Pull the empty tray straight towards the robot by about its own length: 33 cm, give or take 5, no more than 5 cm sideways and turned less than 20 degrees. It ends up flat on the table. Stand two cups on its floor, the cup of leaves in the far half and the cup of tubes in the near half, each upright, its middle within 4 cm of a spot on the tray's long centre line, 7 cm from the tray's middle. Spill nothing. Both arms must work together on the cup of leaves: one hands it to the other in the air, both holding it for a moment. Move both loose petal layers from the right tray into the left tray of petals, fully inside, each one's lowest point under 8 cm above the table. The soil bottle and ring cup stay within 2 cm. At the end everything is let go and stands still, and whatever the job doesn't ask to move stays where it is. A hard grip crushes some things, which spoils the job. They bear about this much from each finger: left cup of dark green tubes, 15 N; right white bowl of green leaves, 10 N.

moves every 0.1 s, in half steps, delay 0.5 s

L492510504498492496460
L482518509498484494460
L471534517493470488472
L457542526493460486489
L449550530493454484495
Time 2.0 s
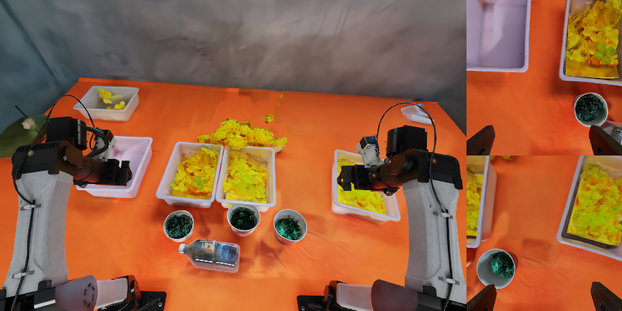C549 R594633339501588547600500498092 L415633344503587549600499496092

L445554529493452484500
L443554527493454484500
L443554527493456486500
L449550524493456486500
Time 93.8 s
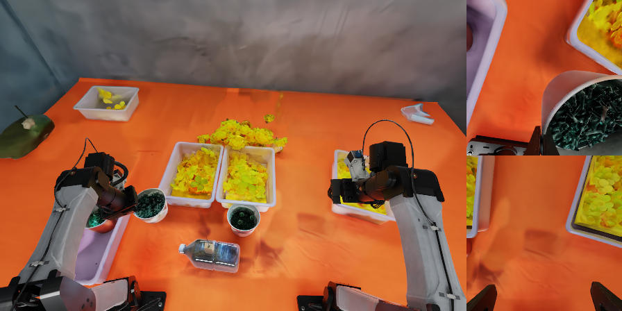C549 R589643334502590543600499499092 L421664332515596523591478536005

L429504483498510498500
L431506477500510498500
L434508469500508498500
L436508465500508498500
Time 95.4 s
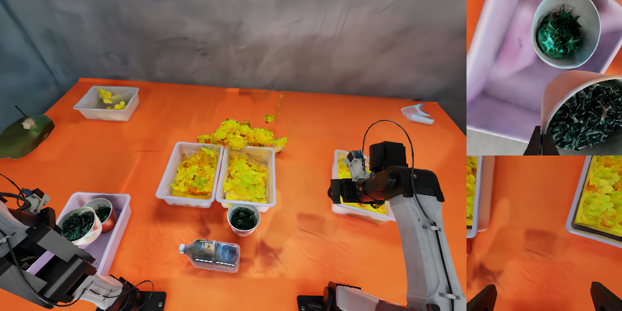C549 R589643334502590543600499499092 L372662311512597523590480539005

L512606495497506488500
L518606495497504486500
L520580495497502486500
L520572495497500486500
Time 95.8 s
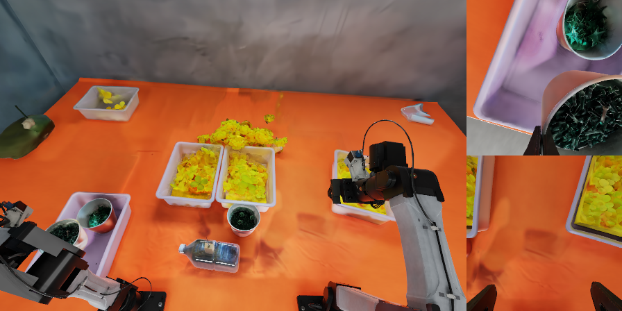C549 R589643334502590543600499499092 L363666304510597524590481539005

L516570497498500490500
L520572497497500488500
L524564495497500486500
L522556495497500488500
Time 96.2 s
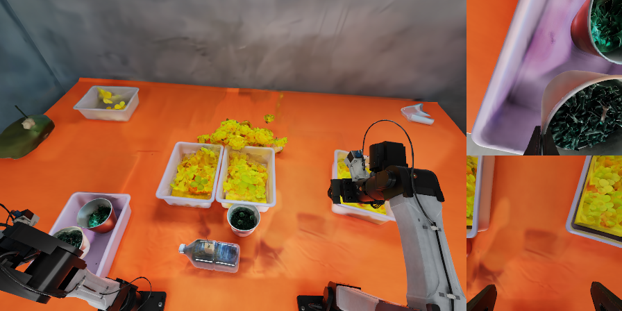C549 R589643334502590543600499499092 L361678303510597524591482536005

L520552495497500488500
L522550495497500488500
L522548495497500488500
L522546495497500488500
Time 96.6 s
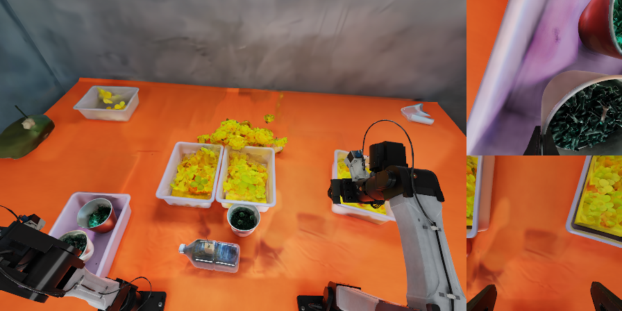C549 R589643334502590543600499499092 L360685303510597524592482536005

L522546495497500488500
L522546495497500488500
L524540495497500488500
L522534495497500488500
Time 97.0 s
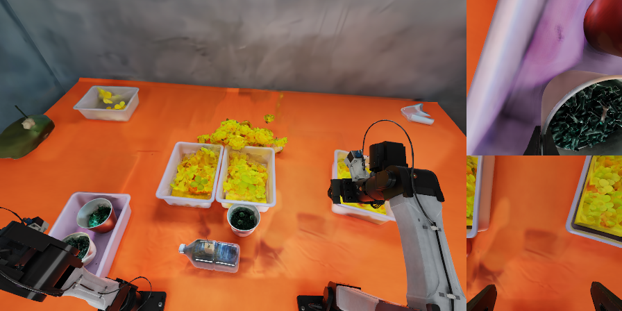C549 R589643334502590543600499499092 L360689303510597524592482536005

L522530495498500490500
L522530495498500490500
L522530495498500490500
L522528495498500490500
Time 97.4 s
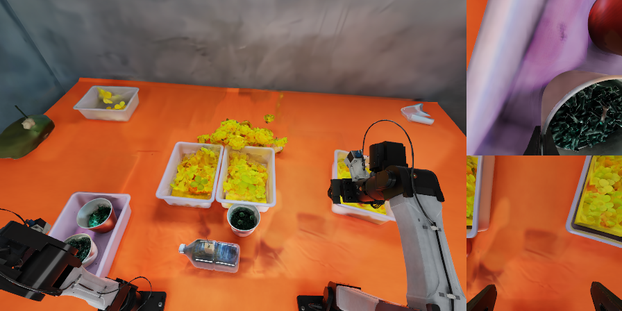C549 R589643334502590543600499499092 L360692303510597524591481536005

L518522497498500492500
L510512500
L504506500
L504506500
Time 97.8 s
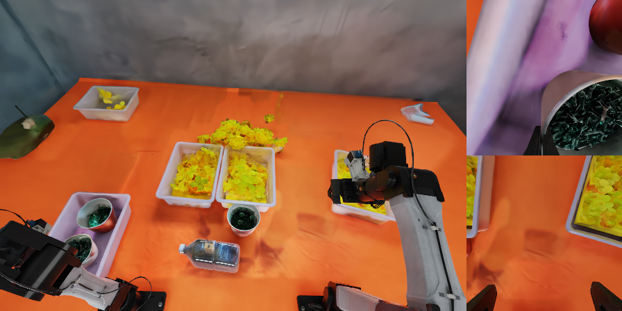C549 R589643334502590543600499499092 L361693303511597524591481536005

L504506500
L504506500
L504506500500500498534
L506506500500500496534
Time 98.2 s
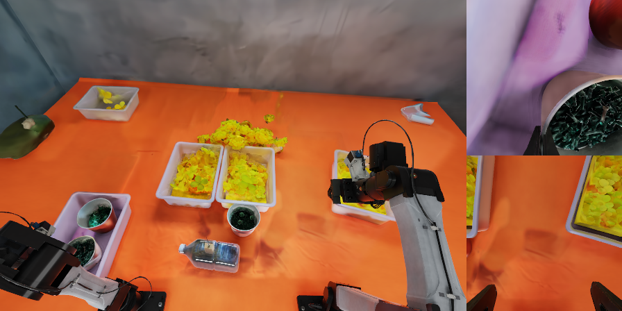C549 R589643334502590543600499499092 L363695303514596523591479536005

L502500502500500498516
L498496502
L498496502
L498496502
L496476498
L494456492
